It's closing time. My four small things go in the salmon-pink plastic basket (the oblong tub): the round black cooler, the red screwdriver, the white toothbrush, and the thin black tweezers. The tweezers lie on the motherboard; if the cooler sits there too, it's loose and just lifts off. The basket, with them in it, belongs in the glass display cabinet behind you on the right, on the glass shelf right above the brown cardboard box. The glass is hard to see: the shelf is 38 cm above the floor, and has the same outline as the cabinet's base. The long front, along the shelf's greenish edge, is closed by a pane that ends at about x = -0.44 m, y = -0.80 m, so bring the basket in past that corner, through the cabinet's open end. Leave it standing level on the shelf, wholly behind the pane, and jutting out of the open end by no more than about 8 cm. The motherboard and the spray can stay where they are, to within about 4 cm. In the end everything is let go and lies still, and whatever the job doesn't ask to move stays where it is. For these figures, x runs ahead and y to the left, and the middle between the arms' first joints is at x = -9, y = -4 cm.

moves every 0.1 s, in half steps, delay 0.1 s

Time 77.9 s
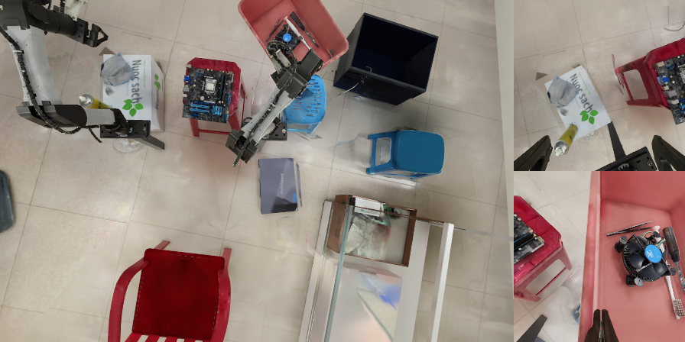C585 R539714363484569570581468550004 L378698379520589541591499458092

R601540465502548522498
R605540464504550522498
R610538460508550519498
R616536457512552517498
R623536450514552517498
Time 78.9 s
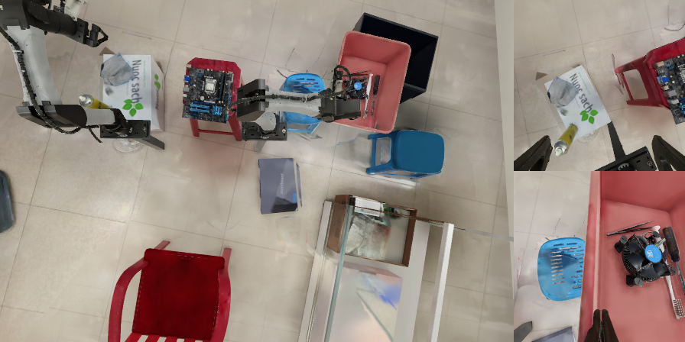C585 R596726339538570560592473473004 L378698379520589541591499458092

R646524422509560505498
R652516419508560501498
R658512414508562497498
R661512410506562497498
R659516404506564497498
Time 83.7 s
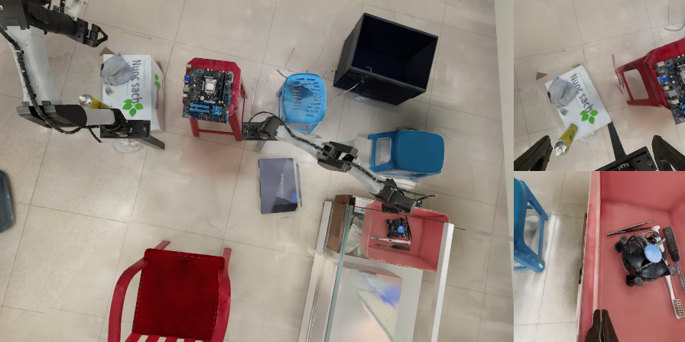C585 R679765226563573472481479404004 L378697379520589541591499458092

R504536500
R504534500
R502526502
R500522502
R498520504502498500540
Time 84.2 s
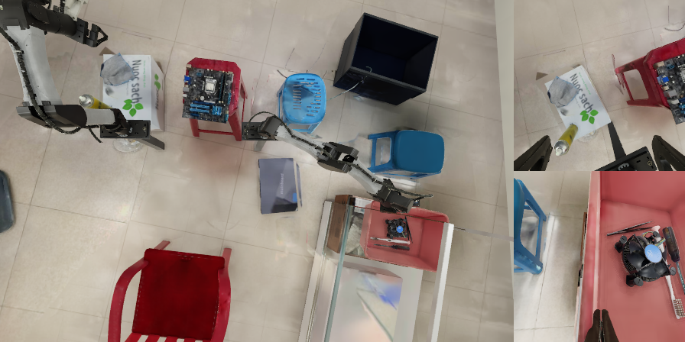C585 R679768225564571471481479404004 L378697379520589541591499458092

R498520504502498500540
R489532509507500505525
R470560523516500518500
R463572528521500524500
R463570528521500524500
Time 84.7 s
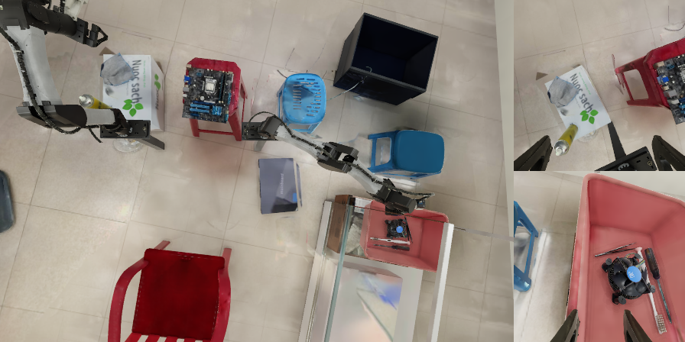C585 R684762222571561465478472406043 L378697379520589541591499458092

R467558526519500522500
R472546523516500518500
R478534519514500515500
R483526514509500511500
R489516509507500507500
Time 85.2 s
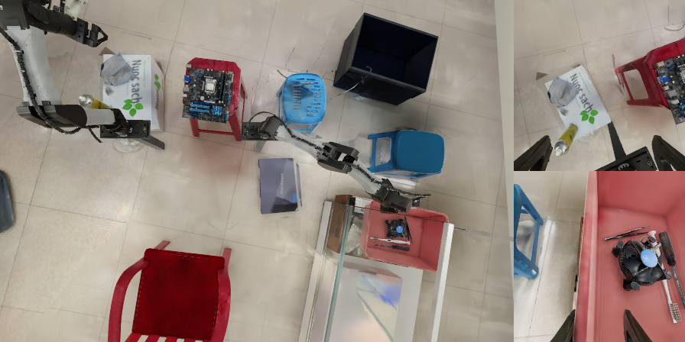C585 R680768224566569470480477405043 L378697379520589541591499458092

R494510505
R498504502
hold
R502498498
R504496498
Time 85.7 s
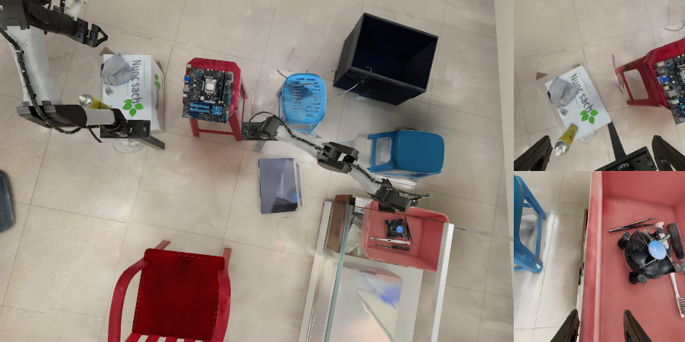C585 R679770225564572471481479404043 L378697379520589541591499458092

R504496498
R504496498
R504496498
R504498498
R504496498
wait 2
R500504500
R500506500
R500506500
R498492502
R496480504
R495468507
R493456509
R491438511
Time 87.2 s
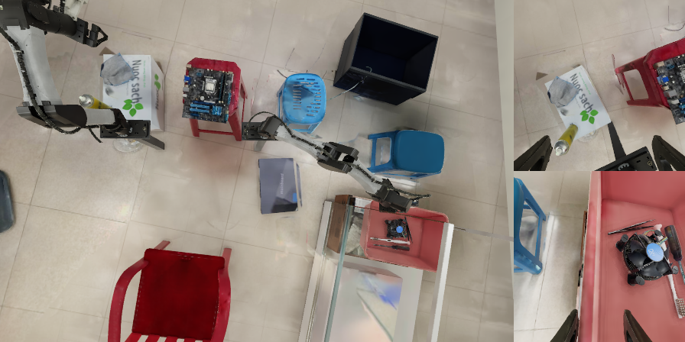C585 R679769225564571471481479404043 L378697379520589541591499458092

R489422513
R491400529498500500500
R493388547496500500500
R483400582496500504500
R470418612
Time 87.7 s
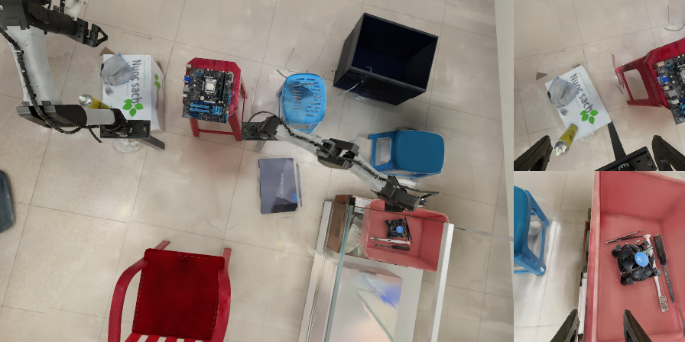C585 R679756229565570471481478404043 L378697379520589541591499458092

R451436622
R446438615500504498500
R451440586497506492500
R457444565497508490500
R470454539497508490500
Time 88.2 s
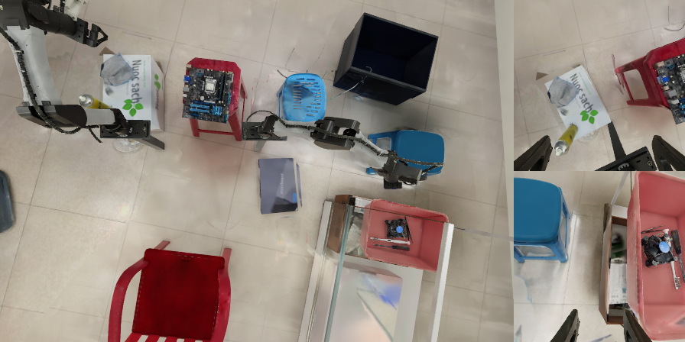C585 R669746254562574475485479403043 L378697379520589541591499458092

R479468526497508492500
R487478509497506494500
R490486503498506496500
R492488499498504496500
R492486499
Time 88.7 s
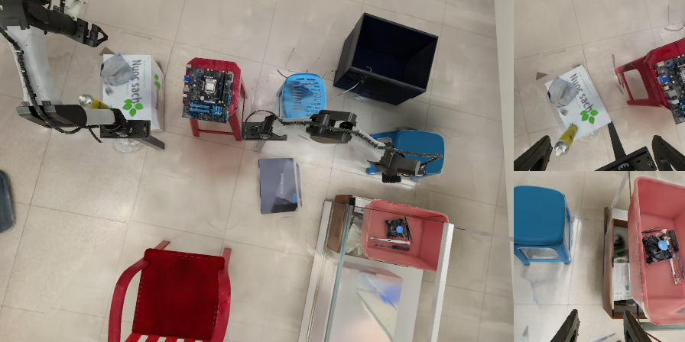C585 R667742259564572474483480404043 L378697379520589541591499458092

R492486499
R492484499
R494484499
R496486498
R498494500
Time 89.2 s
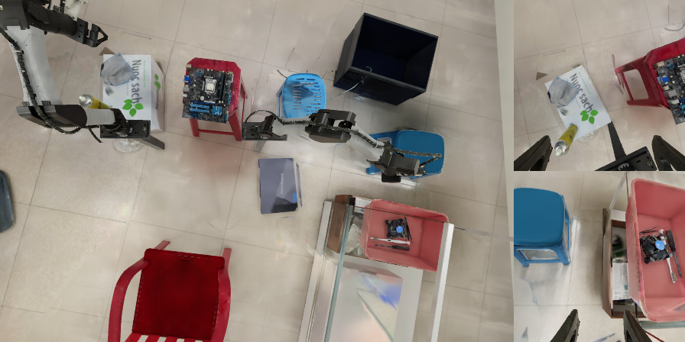C585 R666741259565571472482479404043 L378697379520589541591499458092

hold
R498508502
R500506502
R500504502
hold
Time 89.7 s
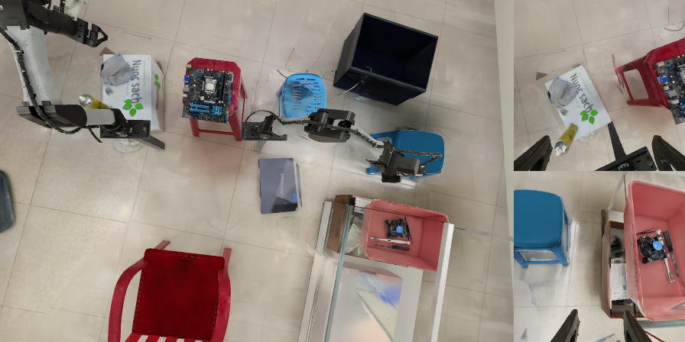C585 R666740258565571471481479404043 L378697379520589541591499458092

hold
hold
hold
hold
hold
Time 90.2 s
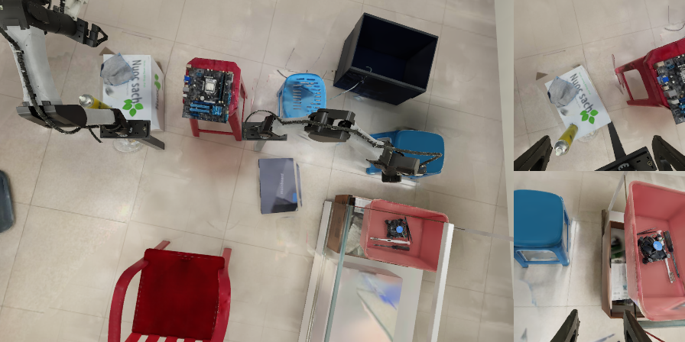C585 R666740259565571472481479404043 L378697379520589541591499458092

hold
hold
hold
hold
hold
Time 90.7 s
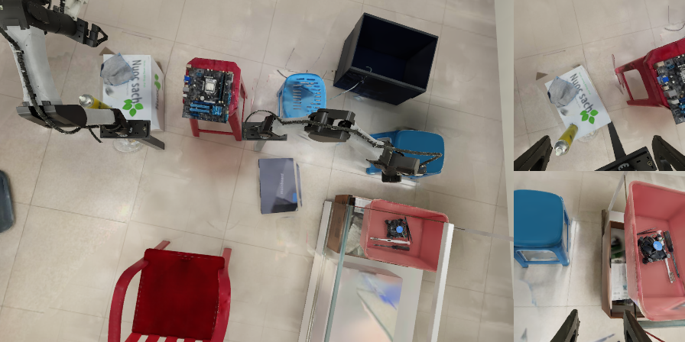C585 R666740259565570472481479404043 L378697379520589541591499458092

done
